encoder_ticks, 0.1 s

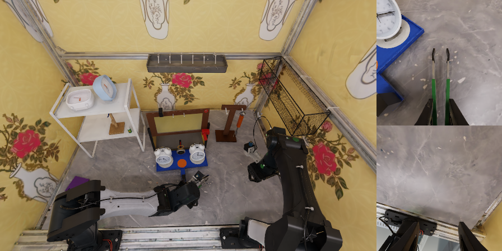R joints -17 75 70 -85 -4 -37, 195 -355 169, 3 5 -100, 35 -94 -4, 50. L joints -73 105 57 -1 -20 -19, 188 -104 52, 51 -48 -71, -71 -70 -4, 21. Camera -63 -63 801, 65 -2 -76, -2 -100 1
1854,2897,2846,1083,2007,1623,50,1212,3248,2692,2035,1820,1827,21

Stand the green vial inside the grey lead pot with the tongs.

1863,2899,2847,1085,2009,1637,50,1210,3090,2644,1891,1730,1736,20
